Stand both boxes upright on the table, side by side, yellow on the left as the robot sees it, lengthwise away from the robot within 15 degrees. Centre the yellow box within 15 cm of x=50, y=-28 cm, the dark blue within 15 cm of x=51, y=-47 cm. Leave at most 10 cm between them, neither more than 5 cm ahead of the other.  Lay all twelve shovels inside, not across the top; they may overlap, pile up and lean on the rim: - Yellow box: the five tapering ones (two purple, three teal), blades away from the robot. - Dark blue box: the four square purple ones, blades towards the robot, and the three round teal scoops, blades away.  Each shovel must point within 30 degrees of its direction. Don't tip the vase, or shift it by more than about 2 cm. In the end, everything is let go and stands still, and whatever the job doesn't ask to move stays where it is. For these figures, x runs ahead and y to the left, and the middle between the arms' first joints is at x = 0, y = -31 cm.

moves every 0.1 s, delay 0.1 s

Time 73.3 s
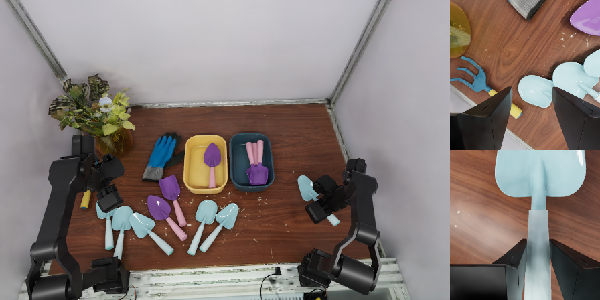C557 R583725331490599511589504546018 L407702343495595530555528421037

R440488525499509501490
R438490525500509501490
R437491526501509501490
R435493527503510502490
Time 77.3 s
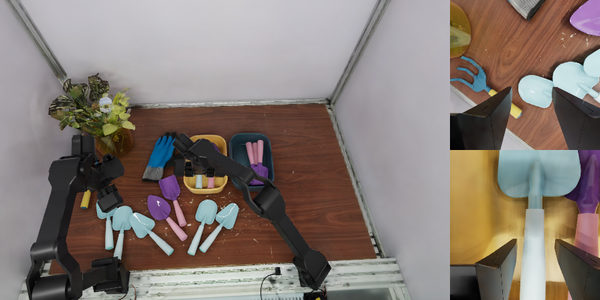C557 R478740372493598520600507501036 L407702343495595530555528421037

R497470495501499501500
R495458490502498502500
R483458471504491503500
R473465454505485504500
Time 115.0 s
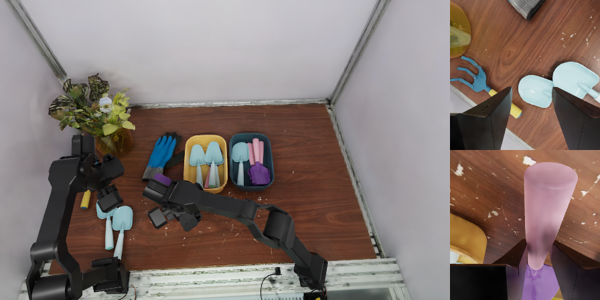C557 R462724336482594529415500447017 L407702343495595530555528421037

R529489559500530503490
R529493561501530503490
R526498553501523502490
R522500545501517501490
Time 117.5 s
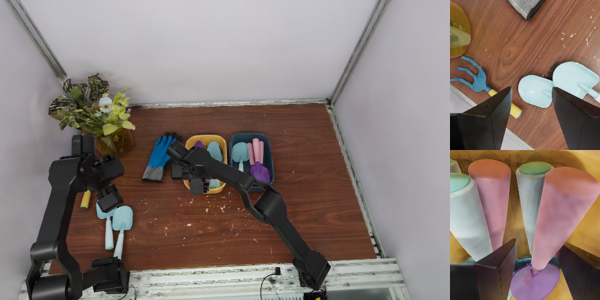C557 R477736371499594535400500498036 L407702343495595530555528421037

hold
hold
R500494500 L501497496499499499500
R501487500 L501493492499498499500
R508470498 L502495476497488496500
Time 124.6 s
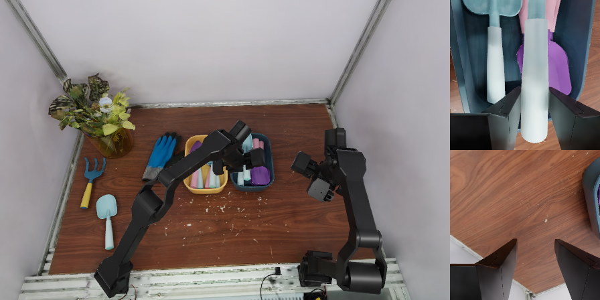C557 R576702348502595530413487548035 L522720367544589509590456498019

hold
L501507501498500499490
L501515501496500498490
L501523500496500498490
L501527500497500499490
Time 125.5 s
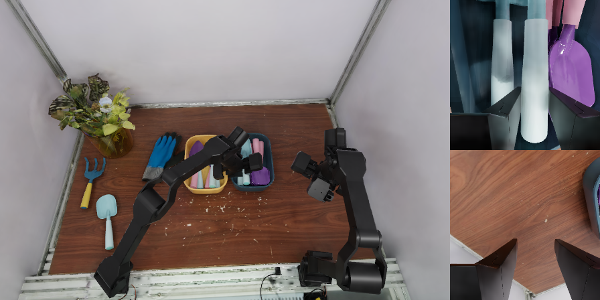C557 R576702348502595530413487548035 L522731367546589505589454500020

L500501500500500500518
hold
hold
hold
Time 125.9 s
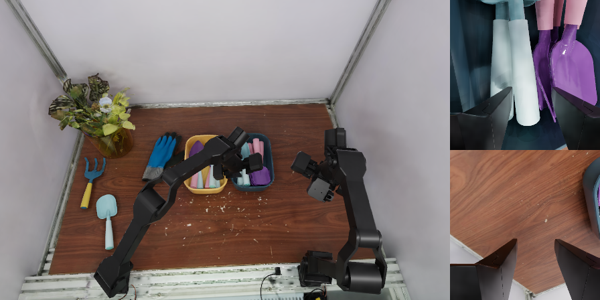C557 R576702348502595530413487548035 L523731367546589505589454500037

hold
L499494500
L498487499
L489473496
L482462492501499501500
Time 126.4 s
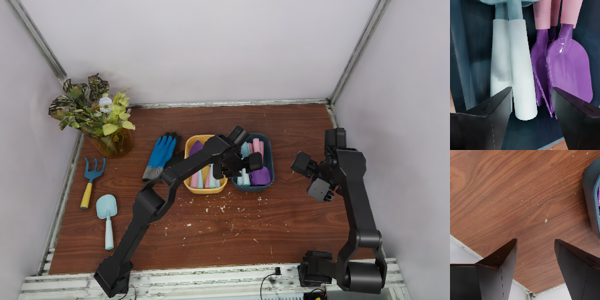C557 R576702348502595530413487548035 L522728366546589505589454500037

L462469486501497502500
L447481481502496503500
L437495479502496504500
L435500477503495505500
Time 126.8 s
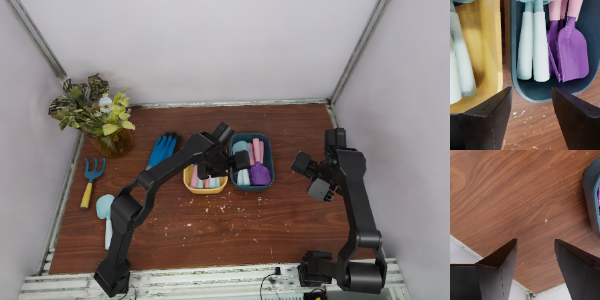C557 R576702348502595530413487548035 L506717360543590508590456503037

L433504475503495505500
L431504475503494506500
L429503476503494507500
L429503475503493507500
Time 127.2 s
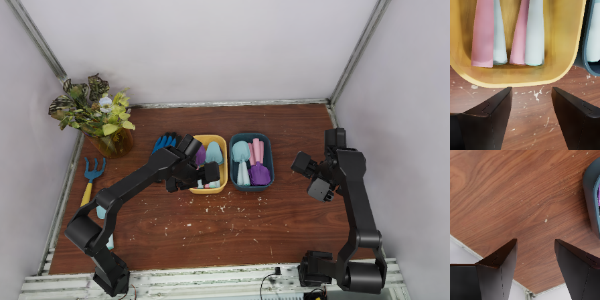C557 R576702348502595530413487548035 L479717350536592514592463508037

L429504475503493508500
L429504475503493509500
L428504476503493509500
L428505475503493510500
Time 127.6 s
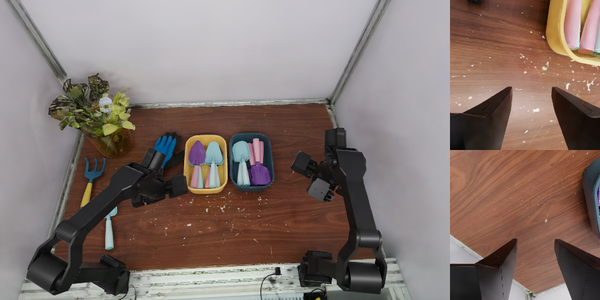C557 R576702348502595530413487548035 L451718339524595521595472516037

L428506475503494511500
L429506475502494512500
L430508476501494512500
L431509476500494513500
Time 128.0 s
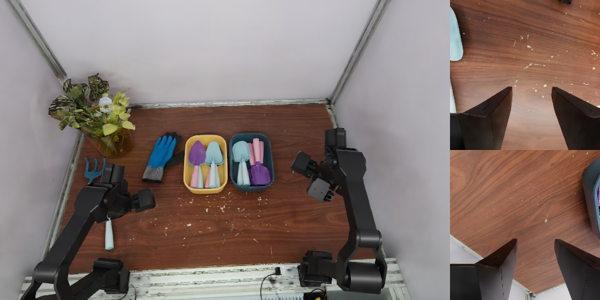C557 R576702348502595530413487548035 L423719329508596525596486523037

L442511479499496511500
L452512483498497509500
L470513489499498506500
L484512494499500503500
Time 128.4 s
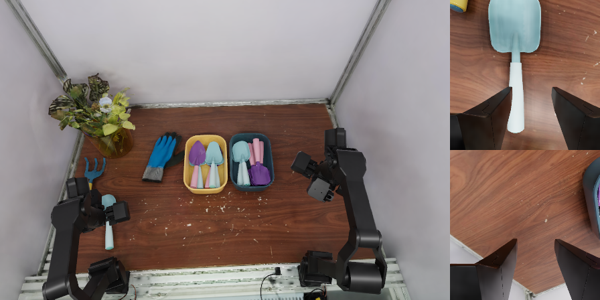C557 R576702348502595530413487548035 L402724321494597524596499528037

L495507498
L498502499
hold
hold
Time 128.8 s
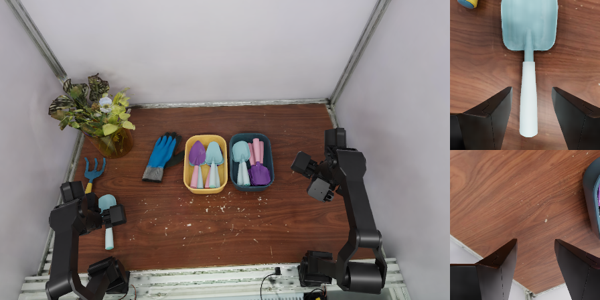C557 R576702348502595530413487548035 L399726320493597523596500528037

L499506500
L499512500
L500522500
L500529500
L500528500
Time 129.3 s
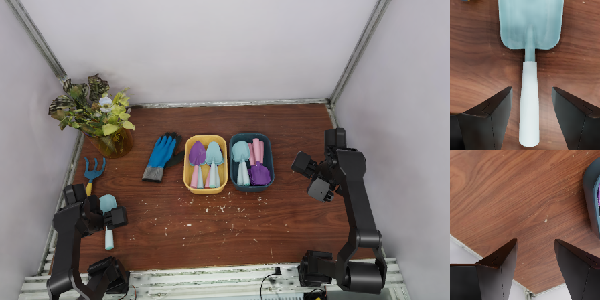C557 R576702348502595530413487548035 L399732319493597523596500528037

L500522500
L500514500
L500509499
L500504500500499500463
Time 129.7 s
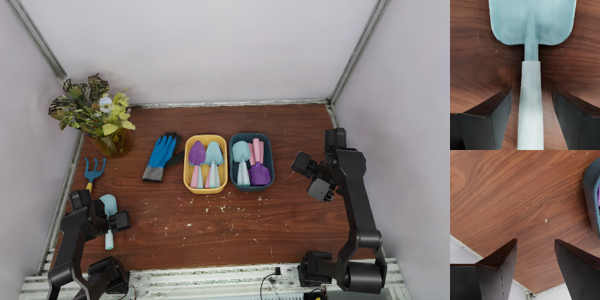C557 R576702348502595530413487548035 L399740319493597523596500528037

L500502500500499500463
L500501500500500501478
L500501500500500500484
L500501500500500500484
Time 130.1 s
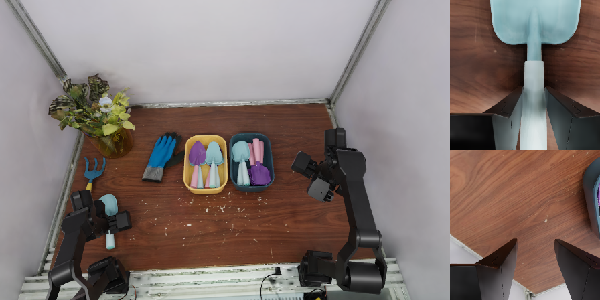C557 R576702348502595530413487548035 L399741320493597523596500529017

L500501499500500500484
hold
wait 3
L502495499
L503489500
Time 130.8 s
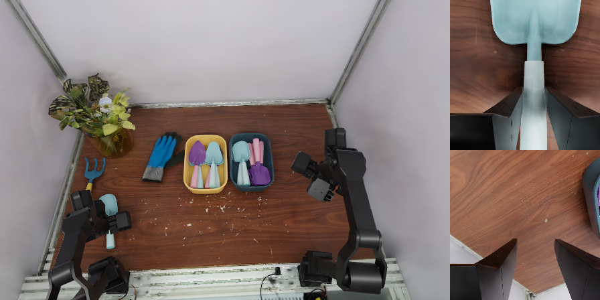C557 R576702348502595530413487548035 L399741320493597524596500529017

L513476506501501498490
L524467511502501496490
L543466518502503494490
L555471523502504492490
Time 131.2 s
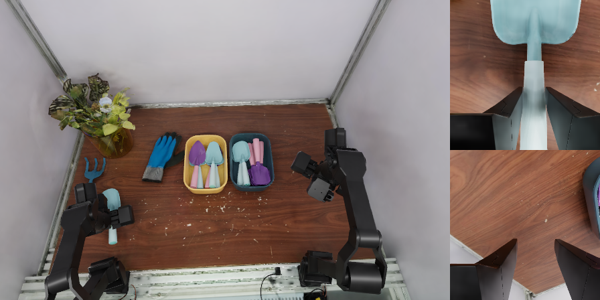C557 R576702348502595530413487548035 L406731323496597525596497527017

L563477526502504491490
L566481527502505492490
L569485528502506493490
L569488529502506493490
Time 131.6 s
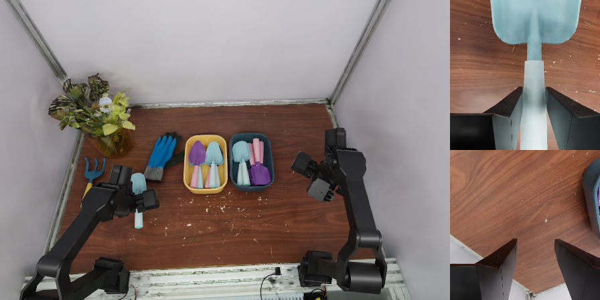C557 R576702348502595530413487548035 L430723334508596527597486520017

L569490530502506494490
L569491530502506495490
L568492530502506495490
L568494530502505496490
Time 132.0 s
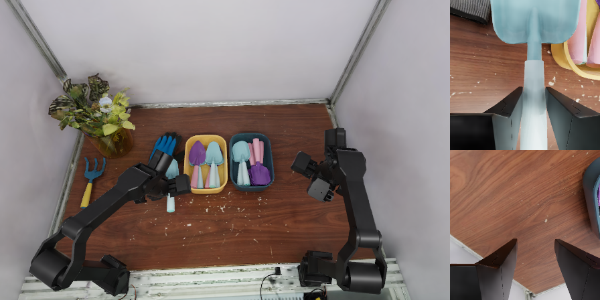C557 R576702348502595530413487548035 L457719346517594529597479512017

L569494530503505496490
L569494530503506497490
L567495530503505497490
L567495529503505497490
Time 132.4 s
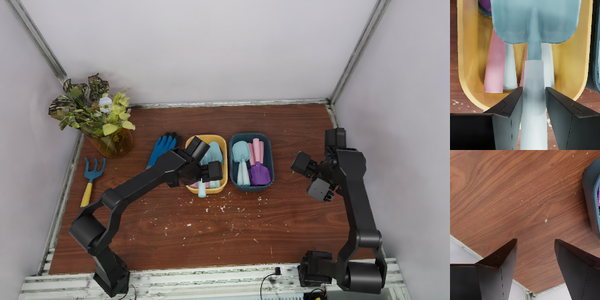C557 R576702348502595530413487548035 L485718359523592531597474503017

L563496528502504497490
L561497527502504498490
L548498522501502498490
L538500517501501498490
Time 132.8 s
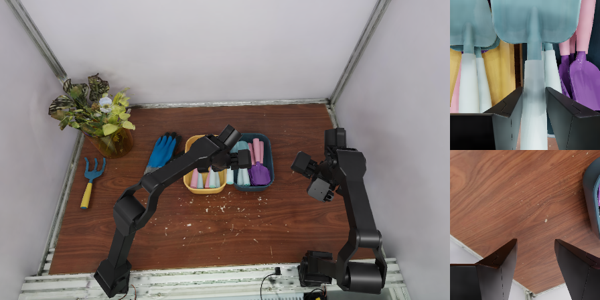C557 R576702348502595530413487548035 L509718371528591532596472497017

L524502510
L515503506
L506503503
L502500502
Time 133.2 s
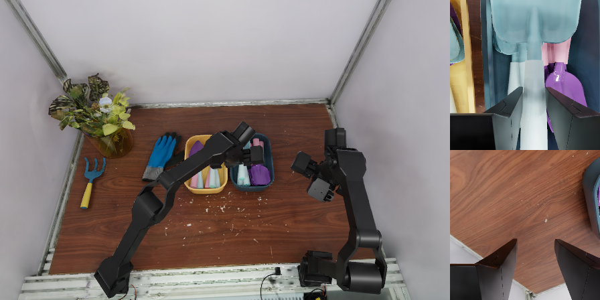C557 R576702348502595530413487548035 L518719374529590532595471496017

hold
hold
hold
hold
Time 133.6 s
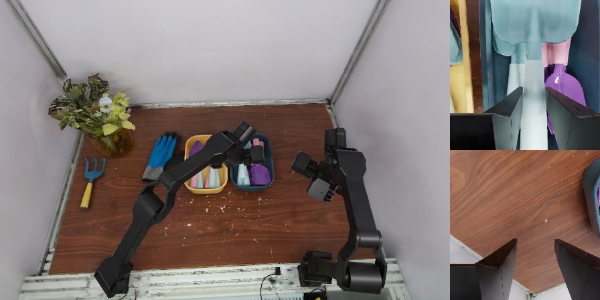C557 R576702348502595530413487548035 L518719375529590532595471496017

L500507499499501501490
L500514498498501502490
L500521499
L500525500499500502490
L500519501
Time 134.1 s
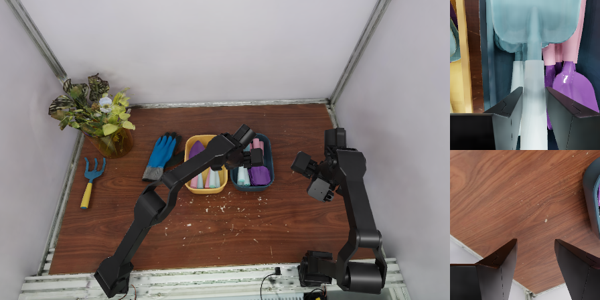C557 R576702348502595530413487548035 L518725375527591530596472497017

L501512500
L500504500500500500519
L500502500500500500519
L500501500500500500518
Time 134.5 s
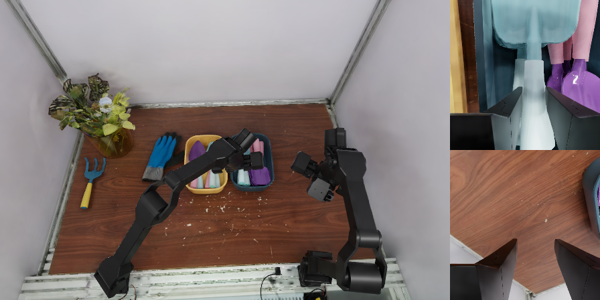C557 R576702348502595530413487548035 L518729374527592530596473497027

hold
hold
hold
hold
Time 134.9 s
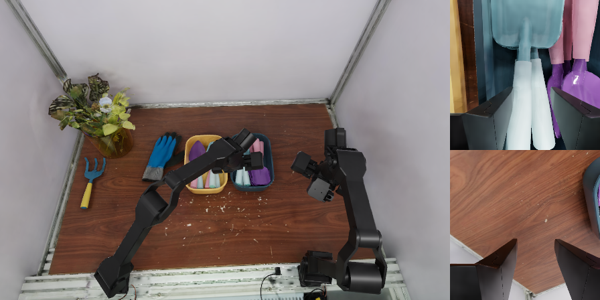C557 R576702348502595530413487548035 L518730374527592530596473496035

L499494500
L498487499
L490473497
L482461495
L464459490501500502500
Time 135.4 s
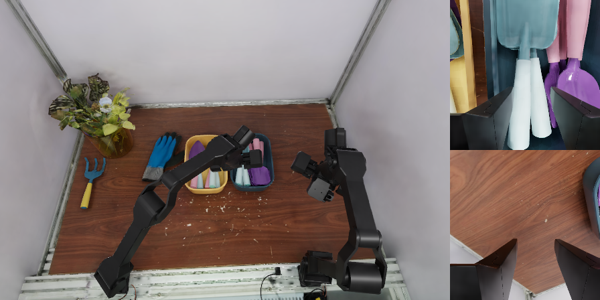C557 R576702348502595530413487548035 L516723374526592530596473497035

L449461487501500503500
L439470484500499504509
L435476483500499504509
L432484482500499504512
